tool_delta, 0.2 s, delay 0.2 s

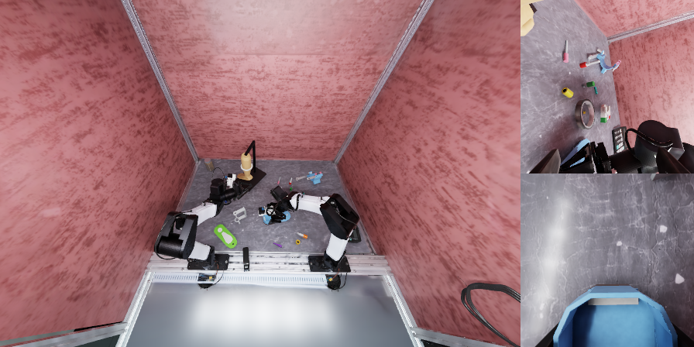R 62 843 362, -50 86 -9, -19 -1 98, 68. L -64 696 473, 84 22 49, 33 -93 -14, 74. Camera 873, 1 77 64, 100 -1 0

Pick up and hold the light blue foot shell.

R510504478502501513459 L500500500500500500499
